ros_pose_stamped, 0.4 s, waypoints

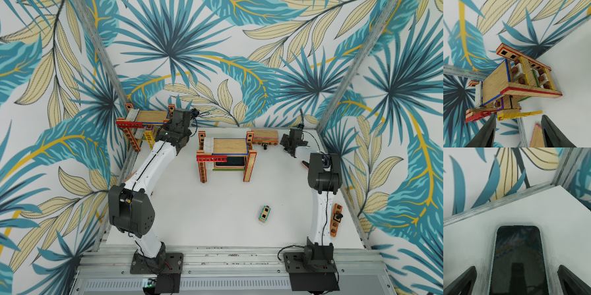R 621 -386 37, 73 -37 -57, -45 -89 0, 93. L 492 254 291, 82 30 -49, -20 -65 -73, 50. Camera -114 65 896, 62 -2 -78, -1 -100 2
right_pose: {position: {x: 0.6209, y: -0.3864, z: 0.0372}, orientation: {x: 0.863, y: -0.203, z: 0.450, w: 0.109}}
right_gripper: {position: 0.0927}
left_pose: {position: {x: 0.4917, y: 0.2545, z: 0.2905}, orientation: {x: -0.819, y: 0.274, z: -0.392, w: 0.316}}
left_gripper: {position: 0.0503}

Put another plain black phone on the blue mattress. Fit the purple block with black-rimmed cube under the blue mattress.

right_pose: {position: {x: 0.6209, y: -0.3862, z: 0.0363}, orientation: {x: 0.861, y: -0.205, z: 0.452, w: 0.111}}
right_gripper: {position: 0.0932}
left_pose: {position: {x: 0.4567, y: 0.3383, z: 0.2005}, orientation: {x: -0.947, y: 0.089, z: -0.254, w: 0.176}}
left_gripper: {position: 0.0512}
